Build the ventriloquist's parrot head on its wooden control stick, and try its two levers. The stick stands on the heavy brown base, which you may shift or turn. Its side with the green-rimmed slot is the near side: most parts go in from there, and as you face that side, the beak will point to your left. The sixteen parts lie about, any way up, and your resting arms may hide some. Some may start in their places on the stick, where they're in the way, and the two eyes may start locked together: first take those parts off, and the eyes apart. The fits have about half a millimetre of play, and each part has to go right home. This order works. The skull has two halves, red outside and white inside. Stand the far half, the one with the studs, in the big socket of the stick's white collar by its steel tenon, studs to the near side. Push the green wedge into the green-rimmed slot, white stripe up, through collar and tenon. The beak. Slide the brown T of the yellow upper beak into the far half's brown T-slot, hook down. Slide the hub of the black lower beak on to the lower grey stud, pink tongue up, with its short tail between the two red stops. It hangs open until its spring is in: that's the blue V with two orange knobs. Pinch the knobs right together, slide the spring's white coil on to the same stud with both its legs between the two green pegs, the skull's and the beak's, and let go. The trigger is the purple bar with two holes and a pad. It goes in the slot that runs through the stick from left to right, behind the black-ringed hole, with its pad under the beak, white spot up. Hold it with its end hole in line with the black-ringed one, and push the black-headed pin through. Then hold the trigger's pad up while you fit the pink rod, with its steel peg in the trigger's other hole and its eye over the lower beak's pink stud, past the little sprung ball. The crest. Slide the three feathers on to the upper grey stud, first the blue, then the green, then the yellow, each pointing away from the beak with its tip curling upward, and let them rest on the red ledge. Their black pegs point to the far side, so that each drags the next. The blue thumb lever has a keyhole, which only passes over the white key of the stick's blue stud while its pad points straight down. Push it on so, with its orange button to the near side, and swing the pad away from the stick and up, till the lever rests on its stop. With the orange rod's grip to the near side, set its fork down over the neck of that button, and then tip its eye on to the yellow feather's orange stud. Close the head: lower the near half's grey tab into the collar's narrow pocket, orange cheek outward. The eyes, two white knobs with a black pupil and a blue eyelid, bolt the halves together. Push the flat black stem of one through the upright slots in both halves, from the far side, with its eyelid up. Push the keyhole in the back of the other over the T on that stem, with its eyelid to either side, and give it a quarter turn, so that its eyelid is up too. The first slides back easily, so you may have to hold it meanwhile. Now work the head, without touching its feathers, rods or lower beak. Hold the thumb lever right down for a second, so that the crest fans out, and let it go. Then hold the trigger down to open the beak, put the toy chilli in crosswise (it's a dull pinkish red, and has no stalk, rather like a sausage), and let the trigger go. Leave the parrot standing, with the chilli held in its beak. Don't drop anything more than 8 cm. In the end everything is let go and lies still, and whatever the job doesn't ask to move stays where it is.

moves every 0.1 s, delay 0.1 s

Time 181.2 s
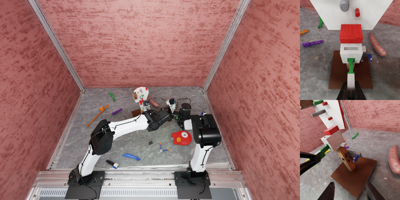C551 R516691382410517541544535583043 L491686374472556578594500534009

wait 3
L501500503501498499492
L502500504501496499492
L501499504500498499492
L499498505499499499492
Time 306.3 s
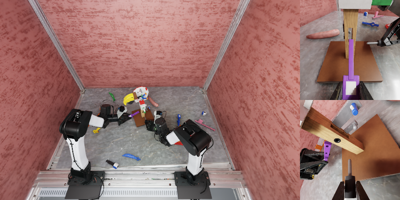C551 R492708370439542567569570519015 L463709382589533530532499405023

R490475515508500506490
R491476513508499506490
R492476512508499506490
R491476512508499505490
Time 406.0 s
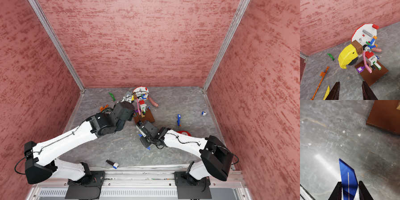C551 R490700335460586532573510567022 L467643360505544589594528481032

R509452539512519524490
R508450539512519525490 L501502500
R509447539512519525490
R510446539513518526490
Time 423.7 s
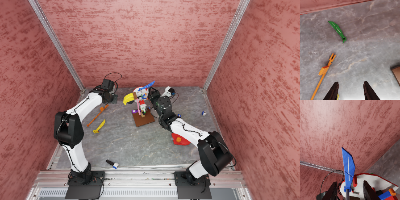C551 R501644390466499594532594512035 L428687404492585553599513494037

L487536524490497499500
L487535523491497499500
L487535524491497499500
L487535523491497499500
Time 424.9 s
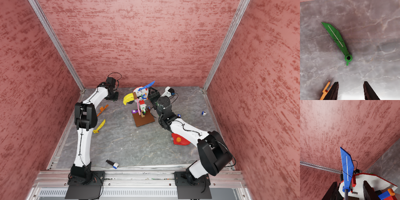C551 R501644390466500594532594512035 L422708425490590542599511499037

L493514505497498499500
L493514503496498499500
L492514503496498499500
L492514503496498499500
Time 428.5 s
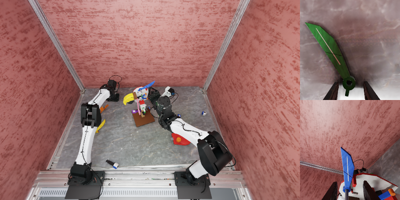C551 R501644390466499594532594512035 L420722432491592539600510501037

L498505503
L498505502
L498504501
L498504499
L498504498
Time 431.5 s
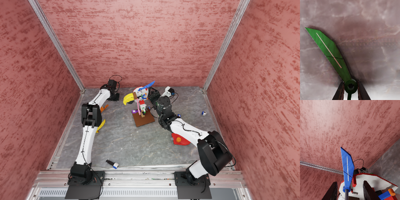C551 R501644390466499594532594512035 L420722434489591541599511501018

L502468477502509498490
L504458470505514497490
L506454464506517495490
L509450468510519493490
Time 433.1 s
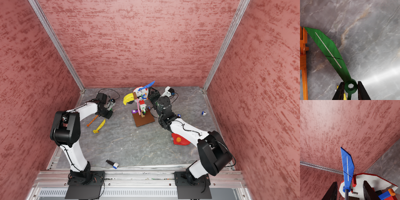C551 R501644390466499594532594512035 L420714386506595532590509456018

L524467479510516493490
L527468480510516493490
L529471478510517493490
L532473469509519494490
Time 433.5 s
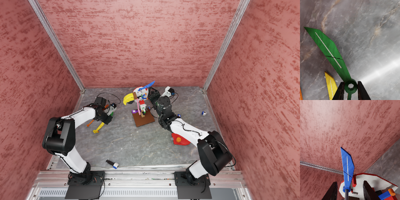C551 R501644390466499594532594512035 L424712374511595530582508443018

L528472481509515493490
L529473483510515493490
L532476480509515494490
L535479472508517494490
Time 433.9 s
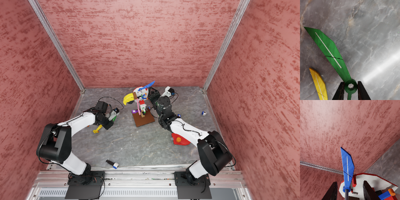C551 R501644390466499594532594512035 L429711364515595528573509432018

L542478474509518493490
L543479476509517492490
L544481477509517492490
L546481479510517491490
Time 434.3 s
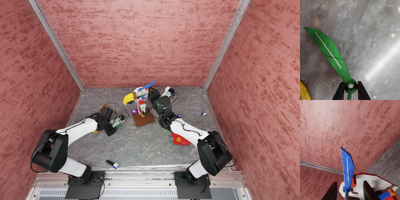C551 R501644390466499594532594512035 L439712353519595525560509421018

L547481481510516490490
L549481483510515490490
L549482484509514489490
L550483484509513489490
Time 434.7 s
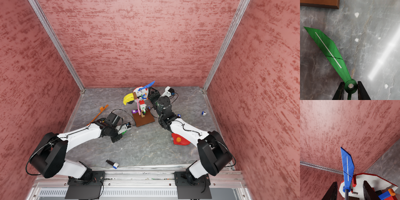C551 R501644390466499594532594512035 L450713344524594523544510411018

L545484487508511489490
L543488489507509488490
L539492492506507488490
L531493496505505489490
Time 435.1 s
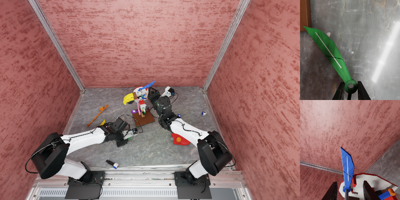C551 R501644390466499594532594512035 L460714338529593522533512406018

L523495498504503490490
L518495500504501491490
L516497499503501492490
L514497499502501492490
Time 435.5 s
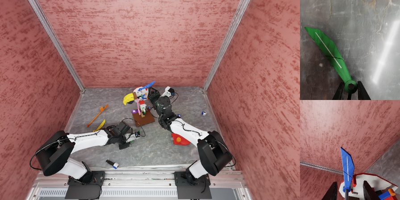C551 R501644390466499594532594512035 L464718335530593520529511405018

L513494501502500492490
L513492502503500491490
L512493501502500492490
L510495499501500493490
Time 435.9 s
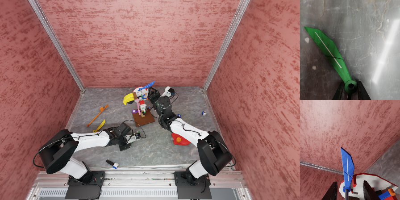C551 R501644390466499594532594512035 L465722334530593520528511405018

L508497498500500494490
L507497496499500495490
L506496495499500495490
L505496494499500496490
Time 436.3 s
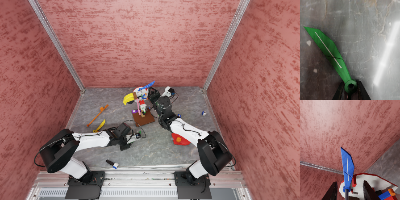C551 R501644390466499594532594512035 L466722335532592521528512405018

L505496494499500496490
L505496494499500496490
L505496494499500496490
L505496495499501496490
L505496494499501496490
L505496494499501496490
R500509495495500498506 L503497497499500497514
R499517491490499495506 L501498499499499498514
R498524486486498493500 L498500496498499499513
R500524483485498493500 L496502489495500500500
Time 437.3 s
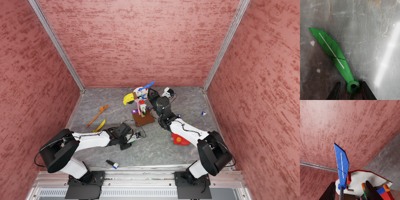C551 R500648389465506593535593507040 L465722337531592523529514405030

R501521481485498493500 L489494482492501503500
R501521480485498493500 L482485475490500505500
R501523479484498493500 L479475475491499504500
R501522479484498493500 L480465478495498501500
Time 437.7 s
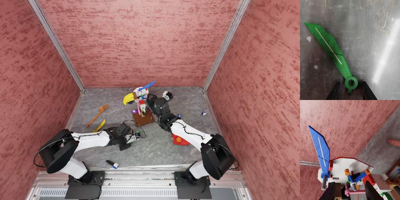C551 R499656384464524590543590494040 L462722334527595519529511405031

R502521479484498493500 L484456487500495495500
R503519478485498493500 L485452492503492493500
R503519478485499494500 L481452495504487491500
R503519477485499494500 L477454494503484491500
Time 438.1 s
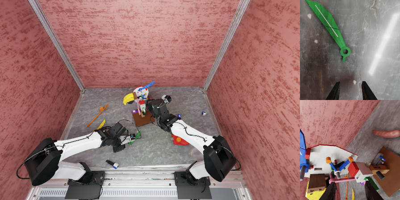C551 R498664379464541584551584481040 L455713329523596517532509406031

R501520474483498494500 L474453498504481490500
R499521471481497493500 L474453501504479489500
R500515477485498495500 L484463501504484490500
R498518477484498495500 L487460506505484489500
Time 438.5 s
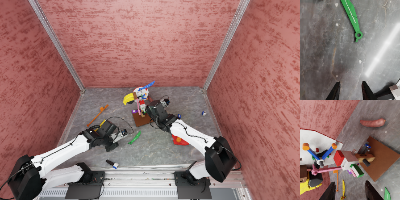C551 R497670372465556575558576470040 L445703328523594525550510414031

R497524476482498494500 L487456511507482487500
R498521480485498495500 L491458512507485487500
R496526479483498494500 L491454515509484486500
R496530477481498493500 L490454516509483487500
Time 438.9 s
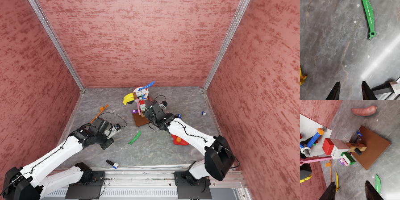C551 R495675366466567566563568462040 L439696331522593531564510424031

R495525481484499494500 L493459514509486487500
R494528479483498493500 L492455517511485487500
R494530478482498493500 L490454519511484487500
R495525482485499494500 L492457518511486488500
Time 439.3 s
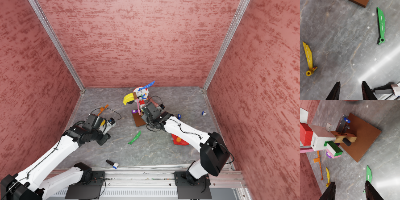C551 R493681361468577555567559456040 L434690335521591537575510434031

R494529480483499493500 L492455522512485487500
R494531478481499492500 L491455524512484487500
R494526481484499493500 L494458521512486488500
R495530479482499493500 L494457526512485488500
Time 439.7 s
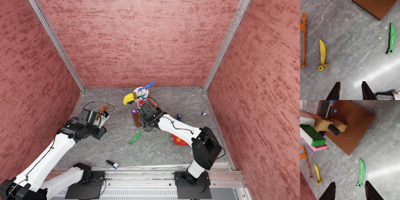C551 R489688357471586542572548450040 L428683341517588544586509449031

R495532477481498492500 L493458529513483489500
R496527481483499493500 L493459529513484490500
R493529482484499492500 L496460532513484490500
R494528484485499493500 L498462533513485489500
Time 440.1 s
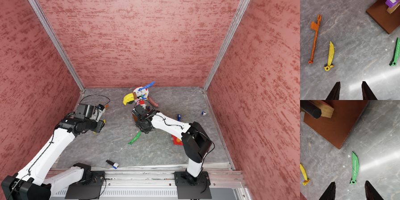C551 R485697352476594525577534446040 L424678349513586549594506465031

R492526487487500493500 L498462535513485489500
R498520489490500494500 L500465526513489491500
R500517490491501494500 L503466517513494492500
R501514491492501495500 L504468511513497493500
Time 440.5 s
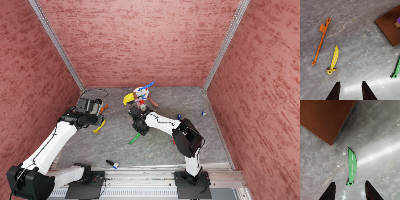C551 R481704350480597515579525444040 L422676356509585551597503477031

R499515493493501495500 L504469508512498494500
R501516491493500495500 L504470508512499494500
R502515491493500495500 L504470508512499494500
R502513492493501495500 L504473506511500495500
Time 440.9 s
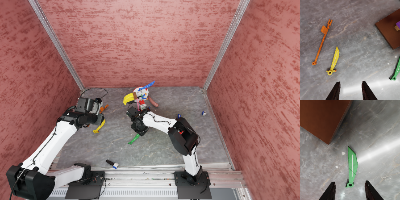C551 R479707349482598511580521444040 L422674357509584553598502480031

R502512493494501495500 L504480504509500496500
R502512492494501495500 L504489502505501497500
R504511492494501495500 L503498501
R505509493495501495500 L503502500
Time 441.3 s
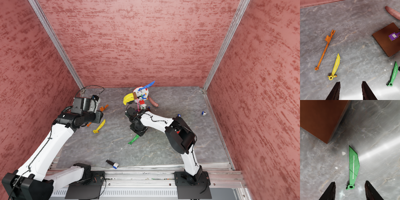C551 R477710349482598508581519444040 L423667359511578561598501481031

R507507493496501496500 L501503499
R508505493496501496500 L500503499
R508505493496501496500 L500503499
R508505494497501496500 L500503499
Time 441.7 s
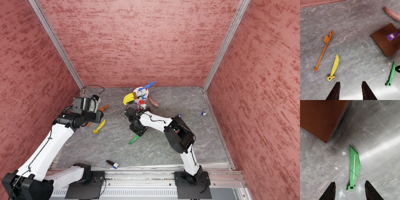C551 R477710349483598507581518444040 L423667359513578561598500480031

R507505495497501497500 L500503499
R505504496498501497500 L500503499
R504503497 L500503499
R502502499 L500503499
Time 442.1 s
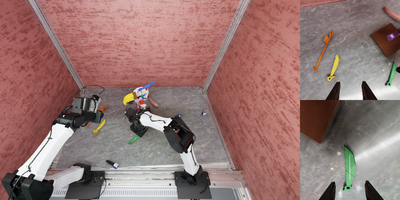C551 R478711347486599505581515443040 L423667359513578561598500480031

L500502499
L500503499
L500503499
R499499502 L500502499
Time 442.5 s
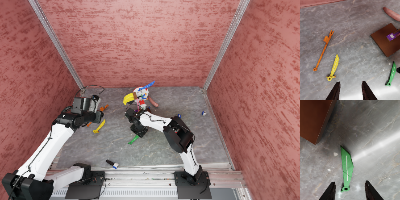C551 R479712347487599504581513443040 L423667359513578561598500480031

L500502499
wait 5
R498508501
R496515502501501499500
R497516501
R497517501
R498515501
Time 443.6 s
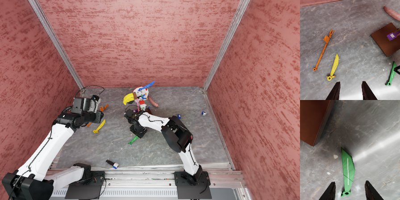C551 R478714347488599504581512443040 L423668359513578561598500480031

R499514501
R501513500
R502514498
R503515498
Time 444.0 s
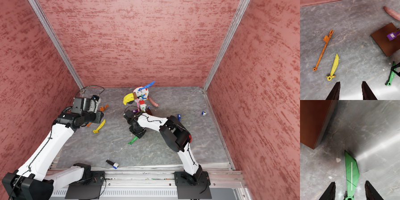C551 R476717348487599505581514442040 L423668359513578561598500480031

R503516497
R504516497
R504514497
R504510497
